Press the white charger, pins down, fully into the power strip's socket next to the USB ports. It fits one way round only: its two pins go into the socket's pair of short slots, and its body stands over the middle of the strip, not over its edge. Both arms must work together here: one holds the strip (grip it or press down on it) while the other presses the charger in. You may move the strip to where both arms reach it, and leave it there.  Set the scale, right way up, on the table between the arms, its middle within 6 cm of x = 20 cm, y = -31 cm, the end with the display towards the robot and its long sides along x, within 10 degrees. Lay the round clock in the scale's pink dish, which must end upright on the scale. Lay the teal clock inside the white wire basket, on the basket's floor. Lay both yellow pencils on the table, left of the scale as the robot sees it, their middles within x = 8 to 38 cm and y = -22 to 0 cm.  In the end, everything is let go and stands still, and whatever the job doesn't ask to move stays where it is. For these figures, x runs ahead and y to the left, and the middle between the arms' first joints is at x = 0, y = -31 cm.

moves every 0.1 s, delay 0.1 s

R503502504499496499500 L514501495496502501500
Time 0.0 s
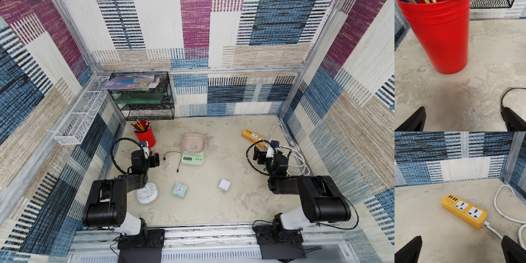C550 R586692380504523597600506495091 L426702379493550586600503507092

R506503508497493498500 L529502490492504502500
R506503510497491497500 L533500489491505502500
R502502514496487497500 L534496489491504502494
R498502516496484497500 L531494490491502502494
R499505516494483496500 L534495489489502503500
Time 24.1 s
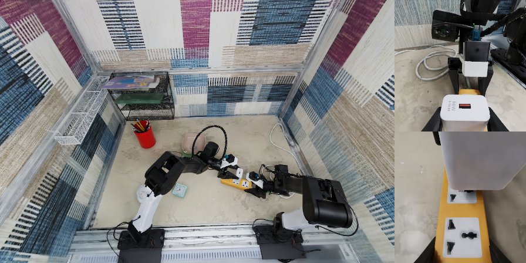C550 R559718336424559527534500594049 L549698344592522467467497406049

L501486499502504495490
L501486499502504495490
L501487499502503496490
L500491499501502497490
L499494499
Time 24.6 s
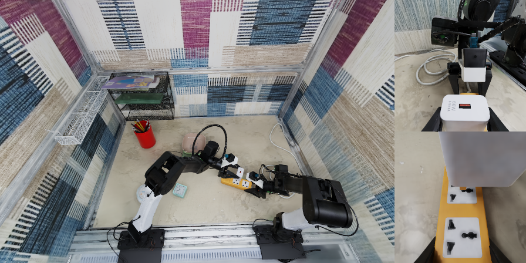C550 R559718336424559527534500594049 L549696343592520465465500406049

L499496500
L499497500
L500498500
L500498500
L500498501
L500498501
hold
L500498500
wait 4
L497501498
L495503497500498501490
L495504496
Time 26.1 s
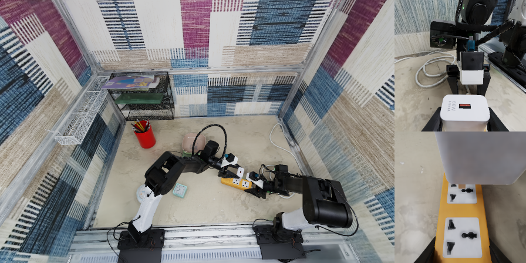C550 R559718336424559527534501594049 L549695343591519464464500407049

L496506496
L496508497499498501490
L496508498
L497510499
L498510500
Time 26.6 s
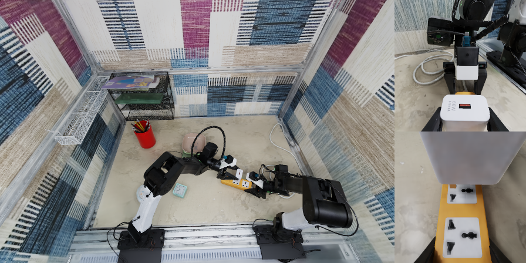C550 R559718336424559527534501594049 L548696341592519465465499406049

L499510500
L498511499
L498511499
L498512499
L498511499
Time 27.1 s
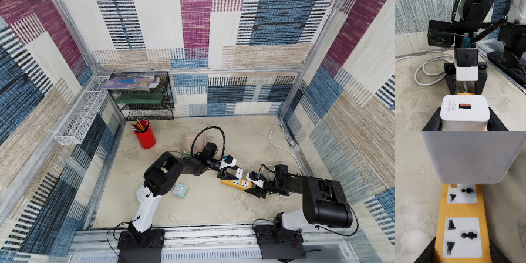C550 R559718336424559527534501594049 L548696342592518465465501406049

L498511499
L499510499
L500508500
L500507500
L500507500
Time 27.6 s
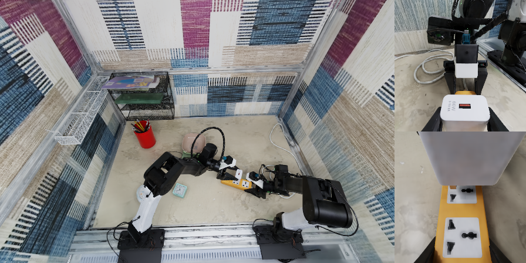C550 R559718336424559527534501594049 L547697341592519466466500406049

L500506499
L500506499
L499504500
L499502500
hold
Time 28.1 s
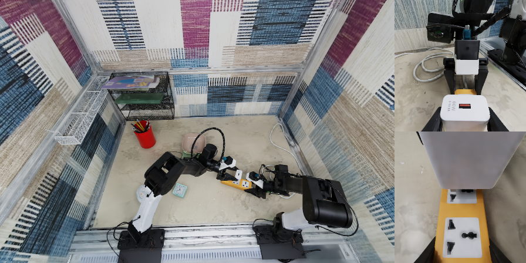C550 R559718336424559527534501594049 L547698341592520466466499406049

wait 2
L500503500
L500506500500499499490
L500508499
L500508500
L501506501
L501504502
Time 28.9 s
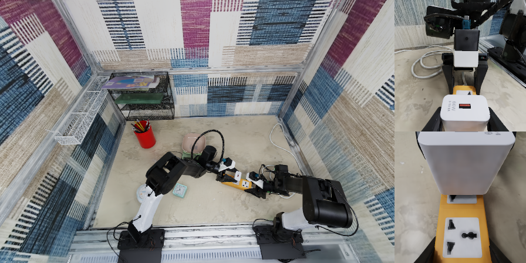C550 R559718336424559527534501594049 L547701341592519467466498406049

L500506501500499500490
L499508501499499501490
L499513501498498503490
L498518501498498504490
L497526501497497506490
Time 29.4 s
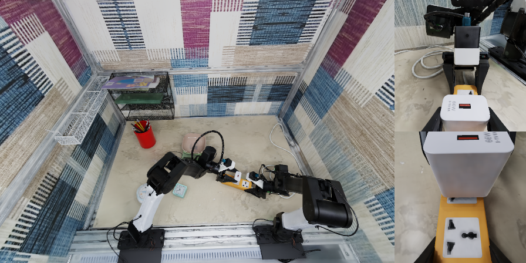C550 R559718336424560527534501594049 L547702341593519467466500406049

L495533501495495508490
L494540500494495510490
L493546500493493512490
L491551500492492515490
L490555500491492516490
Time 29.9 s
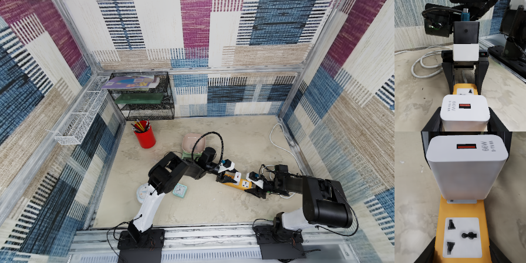C550 R559719336424560527534500594049 L547704341593517467466501406049

L490555500491492516490
L490555500491492517490
L490554500491492517490
L491554500491492517490
L491554500491492517490
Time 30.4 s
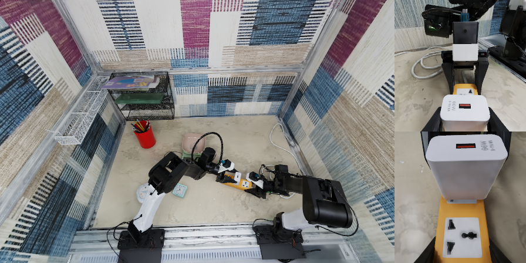C550 R559719336424560527534500594049 L547704341593517467466502406049

L491554500491492517490
L493542501493493514490
L496530501494495511490
L497520501495496508490
L499511501497498506490
L499506501497499505490
L500500501498499504490
L500501501498499503490
L500501501498499503490
L500501502498499503490
L500501502498499503490
L500501501498499503490
R500500501500500501527 L500501501498499503527
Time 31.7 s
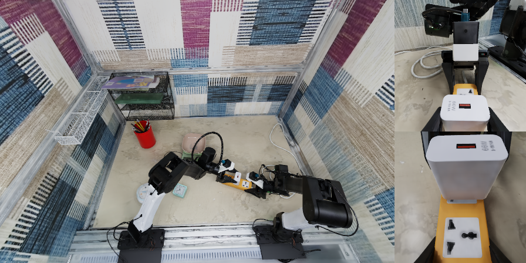C550 R559719336424560527534500594049 L547704341593517466466501406049

R500500501500500501527 L500501501499499503527
R500500501500499500524 L500501501499499502524
R502504500 L501496501
R502505499500499497500 L501493502503500498500
R502506497499499497500 L501492501503500497500
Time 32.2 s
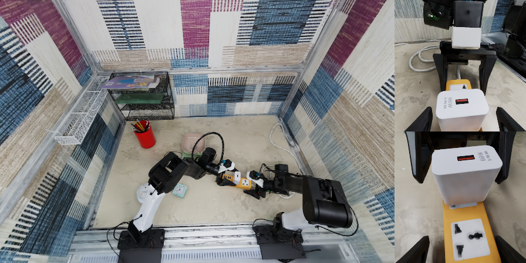C550 R558717337423557528534501594075 L547706341592520467467495406075

R502506497499499497500 L492482506503500498500
R502506497 L482471510503500498500
R502505497 L478468511502500498500
R502504498 L471466510500499500500
R501503499 L467473504497499503500
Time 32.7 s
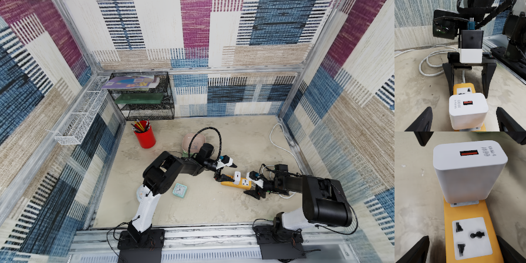C550 R558718337423558527533500594075 L543698345593520470469500405075

R501502499 L465478498494499506500
R503489499 L466487493491496511500
R505476499500501500500 L467497490488493516500
R507464499 L468507487486490520500
R506459498 L469513489485488523500
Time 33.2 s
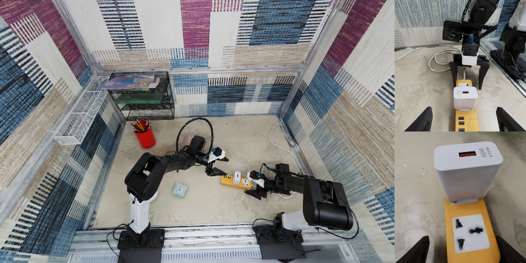C550 R560715337424559527534500594075 L532687346593527476476495403075

R504461493 L468515491485486524500
R503463489496499502500 L467515492486485524500
R502462489496500502500 L466515492485484525500
R502460490496500502500 L466514491485484525500
R494458496495503502500 L467514492484483525500
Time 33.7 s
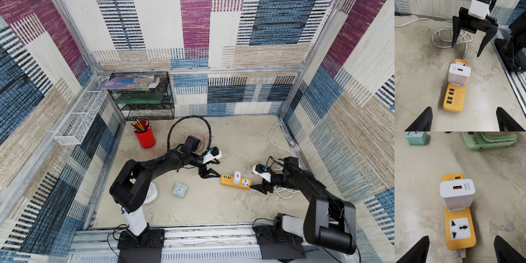C550 R563700338426560529535498594075 L522687344587548486495480402075

R488457502493507501500 L467513492485483524500
R488470503493507501500 L475510495488487518500
R482481512491512501494 L475507496489487517500
R478491521488518500494 L475504497489487517500
R481493523491517499500 L479502498491488514500
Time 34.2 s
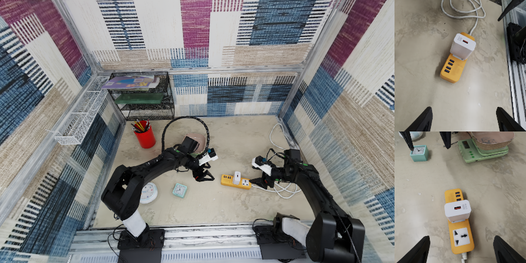C550 R558688339427562529540503592071 L513691341574566491517469406075

R481491532493522499495 L479501497491488515500
R481489539494525498495 L479503494490487517500
R483487535497521499500 L482503495491489514500
R481485540497523499495 L480504494491489515500
R480486543496525499495 L478506494491487517500
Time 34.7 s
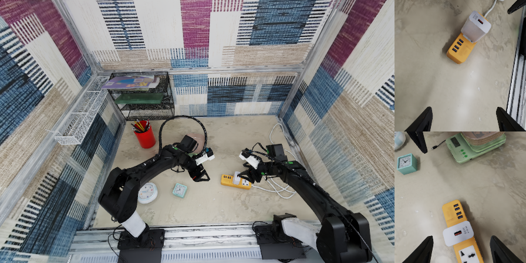C550 R549688345436570532556514582065 L505692340562578494534466413075

R482486537498521499500 L482505495492489514500
R480486539498523499495 L480506495491488516500
R479486541497525499495 L479508493491487517500
R480486536499520500500 L483507494492489514500
R478488538499522500495 L481510492491489516500
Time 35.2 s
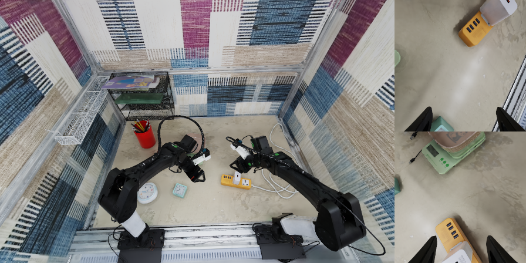C550 R540688356448577537573518566057 L498693339548588495551467421075

R478491538497524500495 L479512492490487518500
R480490533499520500500 L483510494491489515500
R479494534498521500495 L481514493490488517505
R479497534496523499495 L478517492488487519505
R480495530498519500500 L481515493490489516500
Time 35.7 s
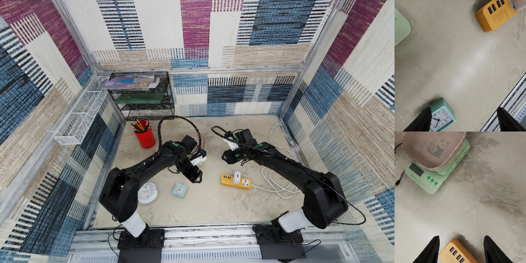C550 R532688366460582541586519548050 L492695338534594493566471430079

R478499530497520500495 L480515492489488517500
R479501530495522499495 L477514491489487519500
R480499528497519499500 L481512492490489516500
R478502528496520499495 L477514492490488518500
R479504526495522498495 L474514492489486519500
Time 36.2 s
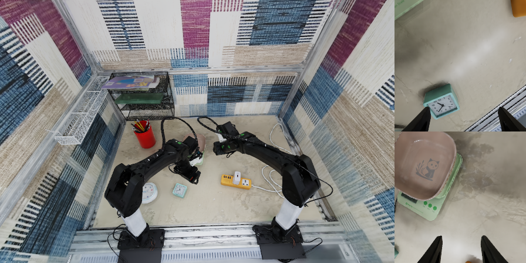C550 R522691377472587540595519526043 L486699337518598488579479442080

R481500525497519499500 L478512493490487517500
R482503523497518499495 L478512492490488517500
R486503518496518498495 L479510492491488516500
R485501521496517498500 L479510493491489516500
R486502517497515499500 L480509493491490515500
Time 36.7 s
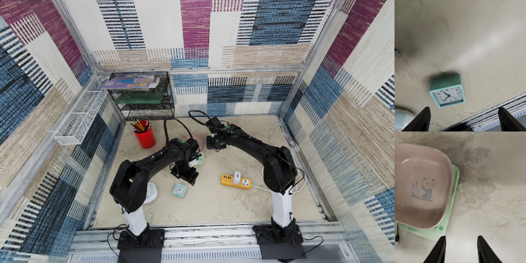C550 R514693386481590538598518507036 L481702336505598483587487452080

R491504511497512498500 L482508493492491513500
R494503509498511498500 L483507493492492512500
R493501509499509498500 L485506493493493510500
R493501509500508499500 L486506494493493510500
R493501508500507499500 L487506493493493510500
